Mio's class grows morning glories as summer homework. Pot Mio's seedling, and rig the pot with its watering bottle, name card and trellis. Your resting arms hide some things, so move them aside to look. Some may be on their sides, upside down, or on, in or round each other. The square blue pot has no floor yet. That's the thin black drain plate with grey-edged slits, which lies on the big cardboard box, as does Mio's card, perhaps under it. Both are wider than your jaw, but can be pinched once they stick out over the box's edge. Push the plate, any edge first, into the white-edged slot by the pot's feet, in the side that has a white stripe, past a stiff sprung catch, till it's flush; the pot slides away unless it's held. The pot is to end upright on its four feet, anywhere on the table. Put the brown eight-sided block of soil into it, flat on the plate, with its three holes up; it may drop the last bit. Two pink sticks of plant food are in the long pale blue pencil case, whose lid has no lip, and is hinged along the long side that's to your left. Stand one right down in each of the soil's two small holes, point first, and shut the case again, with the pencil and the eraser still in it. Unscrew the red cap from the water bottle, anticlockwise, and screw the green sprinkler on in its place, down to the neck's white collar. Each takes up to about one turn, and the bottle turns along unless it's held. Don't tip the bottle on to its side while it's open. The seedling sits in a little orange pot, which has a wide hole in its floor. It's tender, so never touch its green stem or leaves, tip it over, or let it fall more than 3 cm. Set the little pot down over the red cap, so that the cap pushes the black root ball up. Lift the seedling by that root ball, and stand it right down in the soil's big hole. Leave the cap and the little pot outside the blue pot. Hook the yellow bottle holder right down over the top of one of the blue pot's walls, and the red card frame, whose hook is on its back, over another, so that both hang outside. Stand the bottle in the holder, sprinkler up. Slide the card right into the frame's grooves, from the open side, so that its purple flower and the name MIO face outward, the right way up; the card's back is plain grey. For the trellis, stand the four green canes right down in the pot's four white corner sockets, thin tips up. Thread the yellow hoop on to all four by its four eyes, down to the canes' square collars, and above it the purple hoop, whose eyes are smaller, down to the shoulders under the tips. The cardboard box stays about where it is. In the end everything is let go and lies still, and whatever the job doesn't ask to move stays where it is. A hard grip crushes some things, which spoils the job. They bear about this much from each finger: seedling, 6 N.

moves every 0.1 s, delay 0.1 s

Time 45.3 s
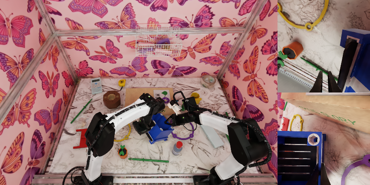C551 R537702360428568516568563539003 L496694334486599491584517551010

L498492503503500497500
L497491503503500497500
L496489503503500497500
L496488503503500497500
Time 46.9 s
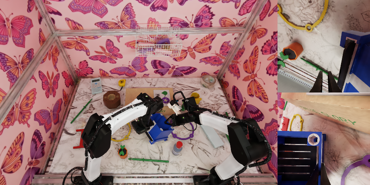C551 R537702360428568516568562539004 L496692334488599493585513551010

hold
L503502500
L506503498
L509504499
L511507499
L512510500500500500500
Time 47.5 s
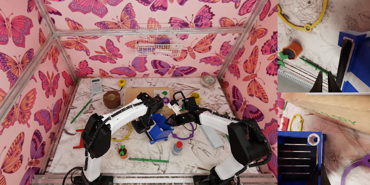C551 R537702360428568516568562539004 L496691334489599494585512551010

L512512500
L512512502
L513511504
L513510503
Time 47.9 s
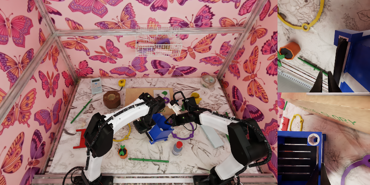C551 R537702360428568516568562539004 L498692335489599494585513551010

L512509503
L511508502
L511507501
L510507501
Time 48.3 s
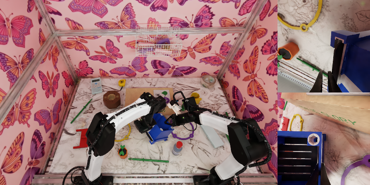C551 R537702360428568516568562539004 L499693336488599493585514551010

L510507500
L510507500
L510507500
L509507501
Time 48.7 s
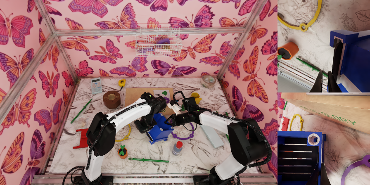C551 R537702360428568516568562539004 L500693335488599493585514551010

L507505502
L504503502
L503501502
L503501501
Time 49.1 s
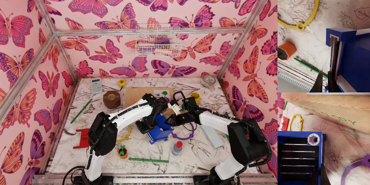C551 R537702360428568516568562539004 L501694335488599494585514551010

L503501501
L503501501
L503501501
L502501501
L502501501
L502501501
L502501501
L502501501
L501501501
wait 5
L496496499499500501500
L492492497
L482483494
L474474491500500502500
L467474502502499501500
L460476513503497502500
R499501499502501495497 L447484530504495504500
R498502499504502490497 L438491541504494506500
